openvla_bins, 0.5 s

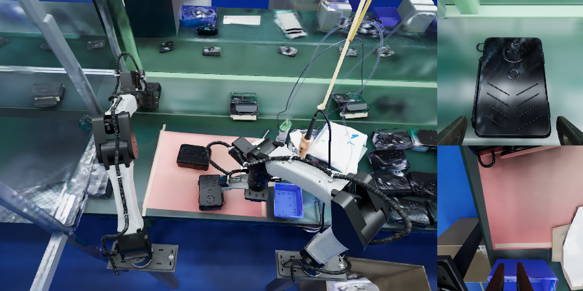R 114 161 860, 0 57 82, 12 -82 57, 13. L -309 -198 1133, 3 -19 98, 100 5 -2, 93. Camera 891, 1 -56 -83

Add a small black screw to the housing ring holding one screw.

183 132 133 126 133 129 32 128 132 122 125 128 127 255
